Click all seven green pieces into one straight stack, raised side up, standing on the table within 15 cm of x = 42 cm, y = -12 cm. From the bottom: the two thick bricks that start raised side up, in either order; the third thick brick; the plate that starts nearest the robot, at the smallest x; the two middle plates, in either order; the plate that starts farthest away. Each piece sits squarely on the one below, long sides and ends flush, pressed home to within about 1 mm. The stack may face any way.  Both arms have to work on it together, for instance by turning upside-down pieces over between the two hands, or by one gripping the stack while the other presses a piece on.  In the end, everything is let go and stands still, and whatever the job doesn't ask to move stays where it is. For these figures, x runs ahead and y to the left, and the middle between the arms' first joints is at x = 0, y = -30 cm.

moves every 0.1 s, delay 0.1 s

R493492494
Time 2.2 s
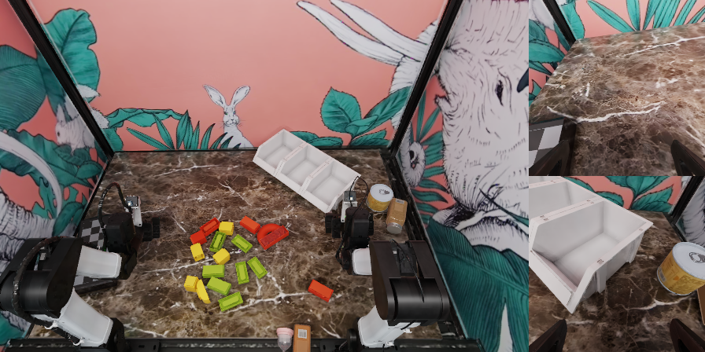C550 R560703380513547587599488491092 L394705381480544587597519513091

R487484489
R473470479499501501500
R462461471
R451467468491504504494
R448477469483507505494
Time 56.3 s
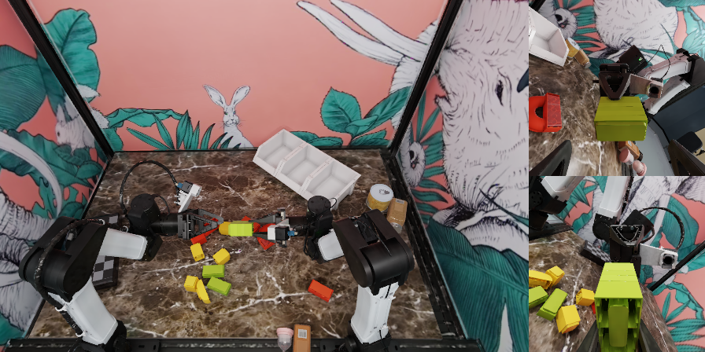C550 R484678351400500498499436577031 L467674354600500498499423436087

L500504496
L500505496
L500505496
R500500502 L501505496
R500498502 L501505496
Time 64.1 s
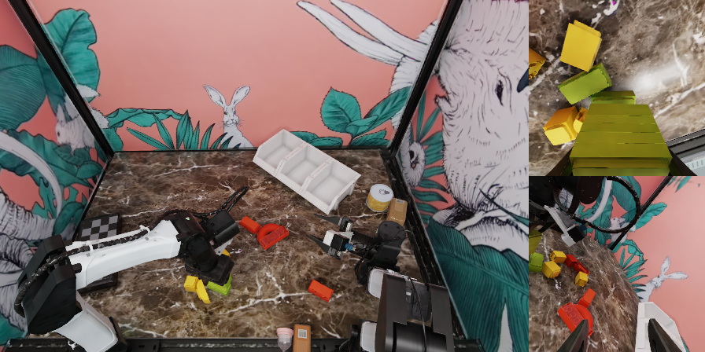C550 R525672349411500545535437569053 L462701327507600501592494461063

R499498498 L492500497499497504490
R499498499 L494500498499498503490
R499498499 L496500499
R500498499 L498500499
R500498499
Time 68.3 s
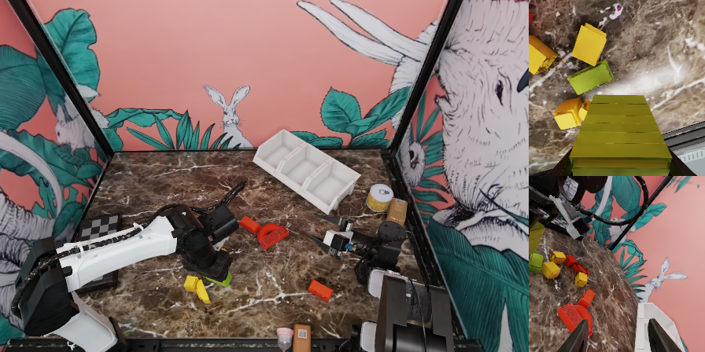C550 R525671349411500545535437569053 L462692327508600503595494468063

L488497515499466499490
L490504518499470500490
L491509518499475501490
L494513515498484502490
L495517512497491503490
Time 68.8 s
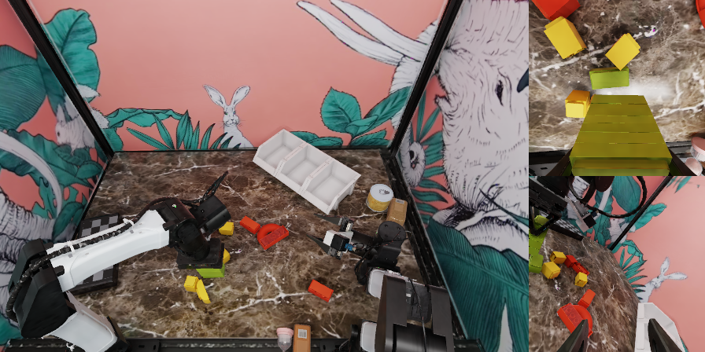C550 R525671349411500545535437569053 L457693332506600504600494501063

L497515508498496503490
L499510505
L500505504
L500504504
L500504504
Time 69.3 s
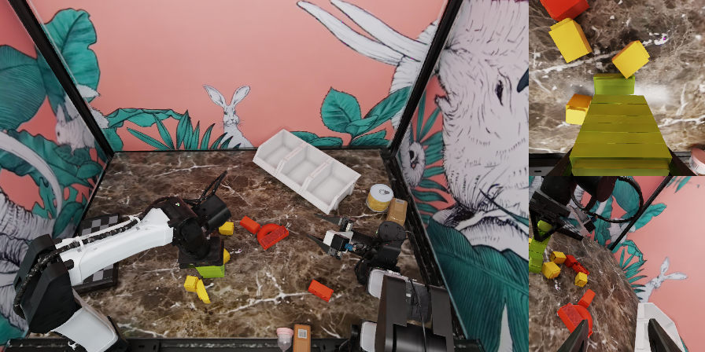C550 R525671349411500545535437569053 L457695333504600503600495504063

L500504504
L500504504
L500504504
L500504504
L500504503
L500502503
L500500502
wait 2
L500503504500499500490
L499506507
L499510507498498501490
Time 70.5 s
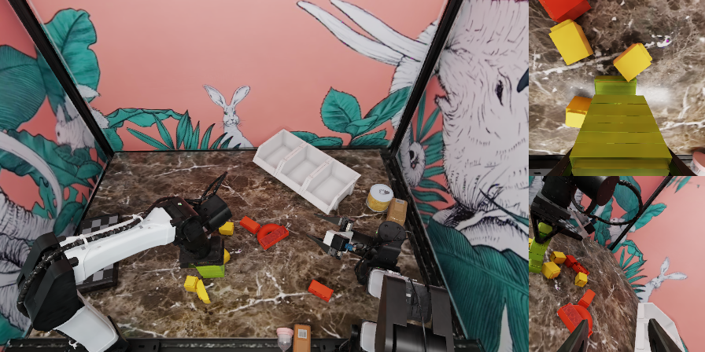C550 R525671349411500545535437569053 L457697335504600503600496506063

L499512505497499502490
L500511502497500502490
L500509500498501502490
L501504500
L500502500
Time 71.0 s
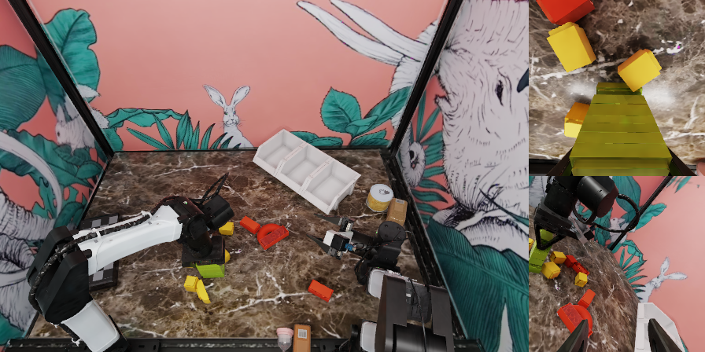C550 R525671349411500545535437569053 L456701336501600500600499508063

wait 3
L501501501
L501500504501501499490
L502500505
L502498506502502498490
L502499504
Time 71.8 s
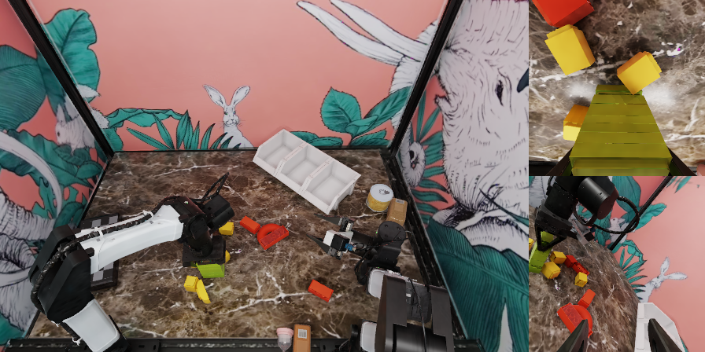C550 R525671349411500545535437569053 L457701337501600501600499507063

L501501502500501500490
L500504501
L500506500498501501490
L499510499497501502490
L498513498496501504490
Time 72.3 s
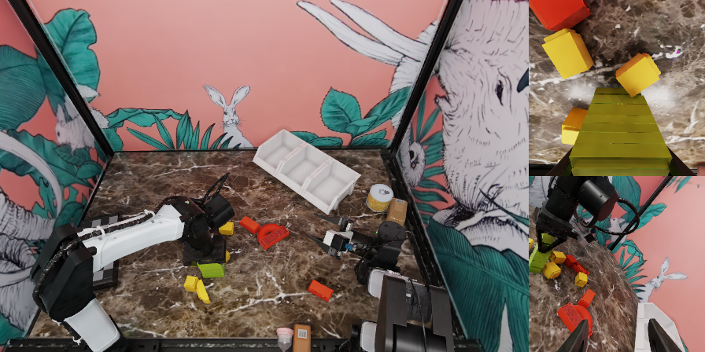C550 R525671349411500545535437569053 L457702337501600500600499507063

L498517498495501505490
L497521497494501505490
L497522496494501505490
L495523495494501506490
L497510496497501502490
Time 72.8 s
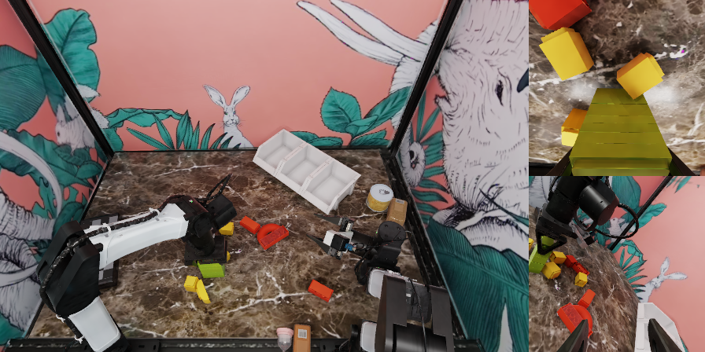C550 R525671349411500545535437569053 L457703337499600498600502506063

L499498498501500498490
L498499498
L498499498
hold
hold
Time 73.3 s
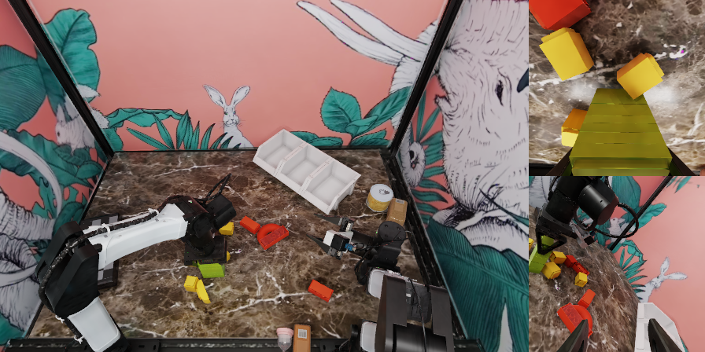C550 R525671349411500545535437569053 L457703337499600499600501507063

hold
L499487497502501497490
L497476494504501495490
L495456491508501492490
L492440489510501490490
L479452510506501494490
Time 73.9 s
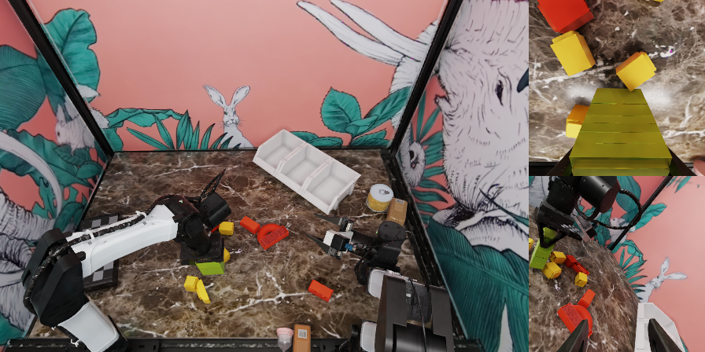C550 R525671349411500545535437569053 L456694336507600506600493506063

L467470533501501499490
L459489554496501503490
L459499558494504504490
L462501557493507504490
L464499556494508503490
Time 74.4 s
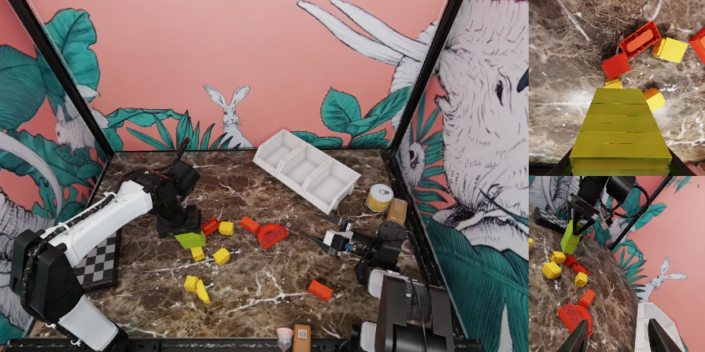C550 R525671349411500545535437569053 L438688357504600507599496513063

L464498557494508502490
L464499556494508502490
L472512542494507502490
L480525527494507502490
L492533507494506501490
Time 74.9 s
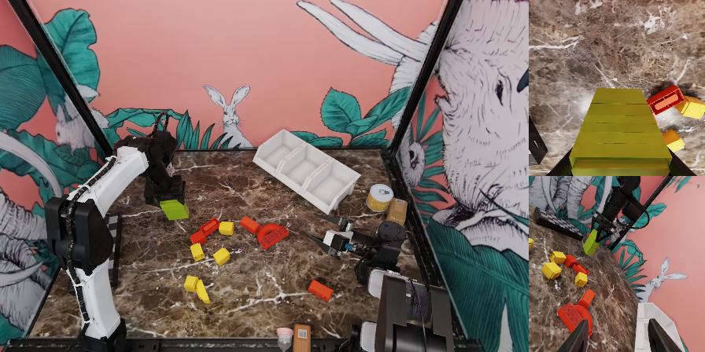C550 R525671349411500545535437569053 L423692380501600501599499511063

L501533503497505500490
L504526502500504499490
L505520503
L505515505
L505513505
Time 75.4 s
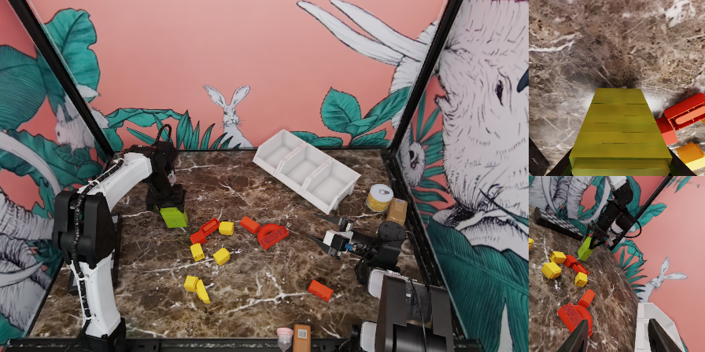C550 R525671349411500545535437569053 L422701380500600498600500508063

L505509503
L505506502
L505503502
L505502501
L504502500
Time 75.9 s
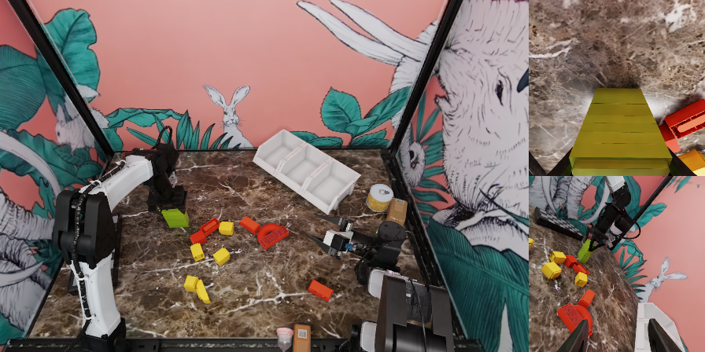C550 R525671349411500545535437569053 L422703381500600500600500507063

L505502500
L505502500
L505502500
L504502500
L504502500
L504502500
L503502500
L503501500
L503501500
L502501500
L502501500
L502501500
L503501500
L502501500
L502501500
L502501500
L502501500499500500529
L502501500499500500529
L502501500499500500525
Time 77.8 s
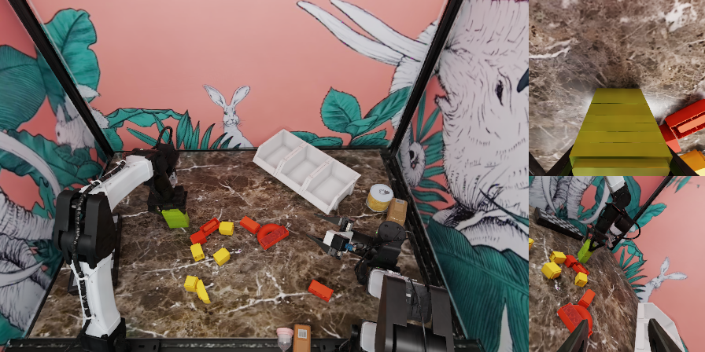C550 R525671349411500545535437569053 L422704381500600499600500507089

L502500501
L503499501
L502499500
L502499499
hold
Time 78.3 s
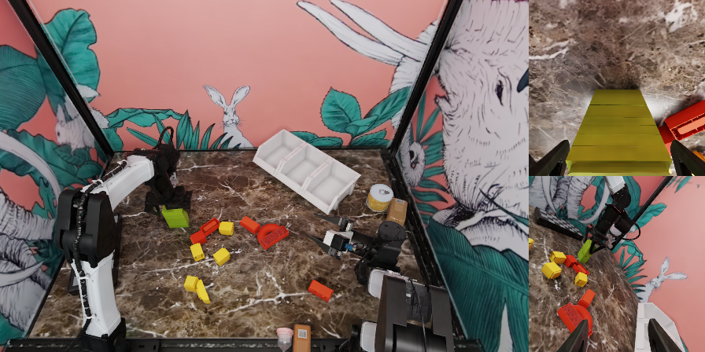C550 R525671349411500545535437569053 L423704381500600499600500507090

hold
L501487499
L501476499
L501462498
L500456494
L496460475
L492467457497500500500
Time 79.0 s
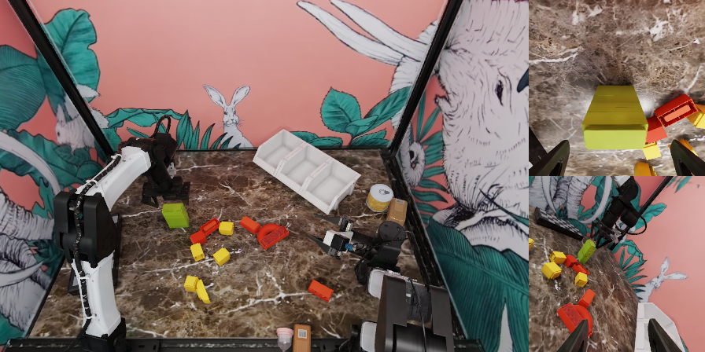C550 R525671349411500545535437569053 L423692383501600502600499506090

L491475452497500500500
L492477459
L496483478
L498492488
L499497493
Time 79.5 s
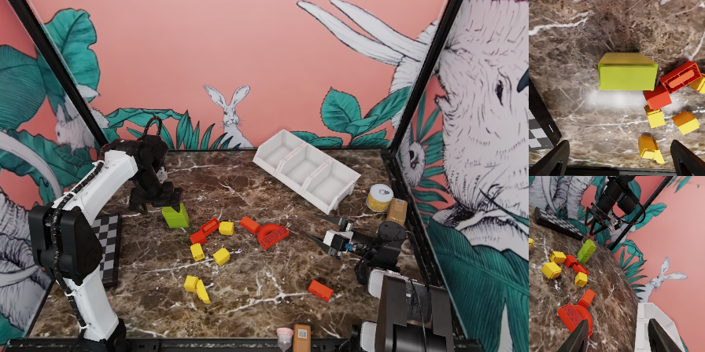C550 R525671349411500545535437569053 L421686370500600499600500506090

L499497494
L499497494
L499496495
L499496495
L499496495
L500496496
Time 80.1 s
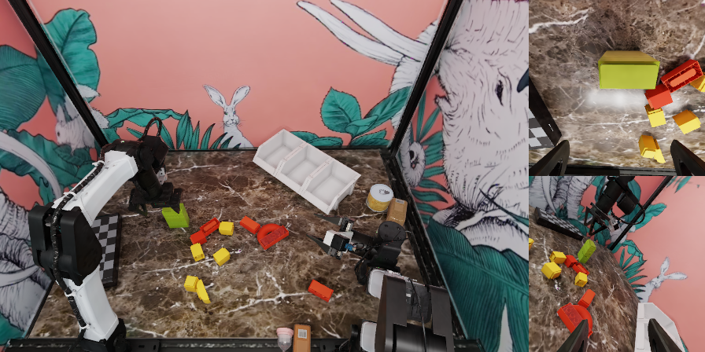C550 R525671349411500545535437569053 L420686370500600498600500506090

L500495497
L500496499
L500498499
hold
hold
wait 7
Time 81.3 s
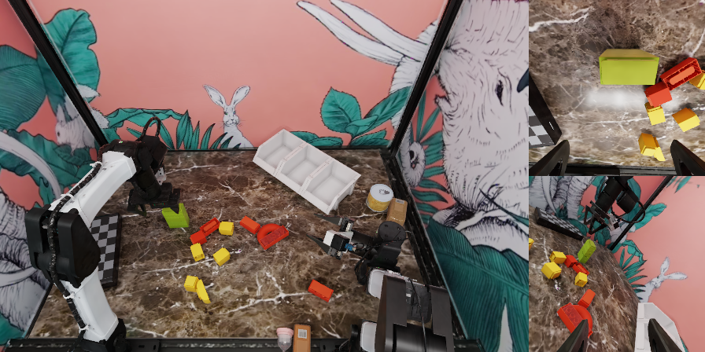C550 R525671349411500545535437569053 L420685369500600499600500506090

hold
hold
hold
hold
hold
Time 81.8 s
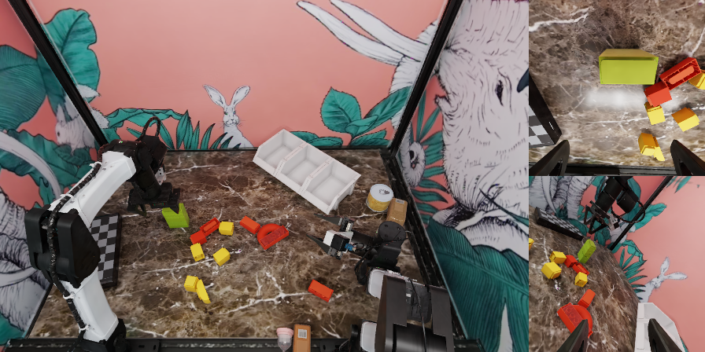C550 R525671349411500545535437569053 L420685369500600499600500506090

hold
hold
hold
hold
hold
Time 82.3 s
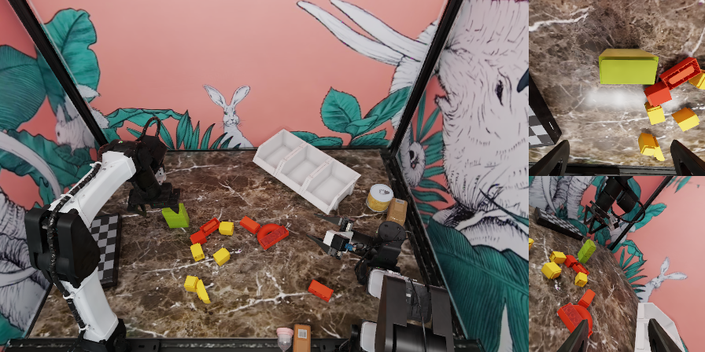C550 R525671349411500545535437569053 L420685369500600499600500506090

hold
hold
hold
hold
hold
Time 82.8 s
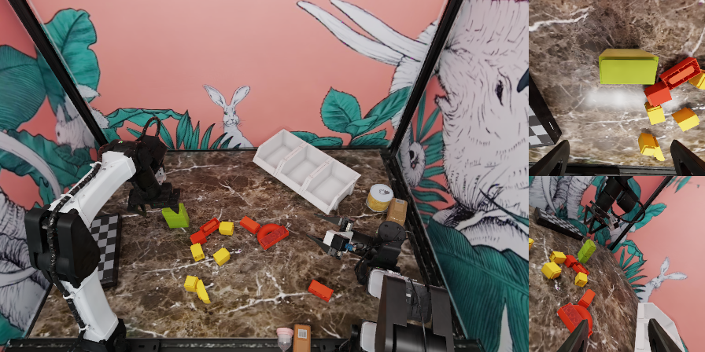C550 R525671349411500545535437569053 L420685369500600499600500506090

done
